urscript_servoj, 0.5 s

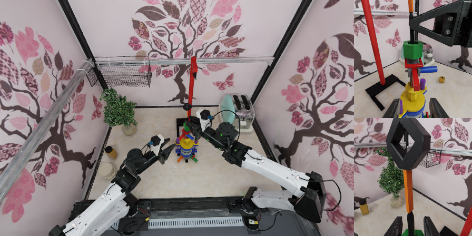R joints 47 71 56 15 1 0, 296 -3 375, 71 70 1, 70 -71 0, 25. L joints -36 39 28 9 14 0, 222 91 297, 64 -77 -3, -77 -64 -1, 34. Camera -127 63 894, 65 -1 -76, -3 -100 -1
servoj([0.8124, 1.2404, 0.9751, 0.2637, 0.0134, 0.0024]) # right
rq_move(183) # right
servoj([-0.6367, 0.6868, 0.4948, 0.1636, 0.2469, 0.0022]) # left
rq_move(155) # left

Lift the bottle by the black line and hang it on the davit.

servoj([0.7515, 1.2612, 0.9841, 0.2846, -0.1483, 0.0071]) # right
rq_move(180) # right
rq_move(153) # left
